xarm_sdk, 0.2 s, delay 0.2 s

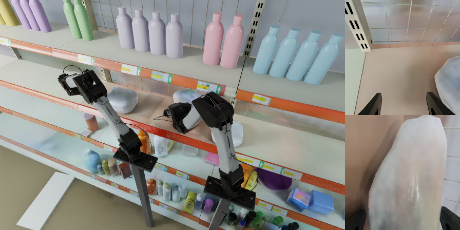R 359 90 51, 94 7 -34, 33 7 94, 92. L 313 668 88, 88 -15 -45, -13 -99 8, 60. Camera -435 -141 811, 67 27 -69, 38 -93 0
right.set_servo_cartesian([358.6, 90.5, 51.1, 109.7, 2.3, 95.2])
right.set_gripper_position(847)
left.set_servo_cartesian([313.2, 668.1, 87.7, 170.1, -63.1, 1.2])
left.set_gripper_position(555)

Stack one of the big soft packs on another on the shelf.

right.set_servo_cartesian([383.2, 93.5, 42.5, 110.7, 0.7, 95.8])
right.set_gripper_position(850)
left.set_servo_cartesian([321.6, 662.6, 62.2, 176.6, -65.4, -11.4])
left.set_gripper_position(569)
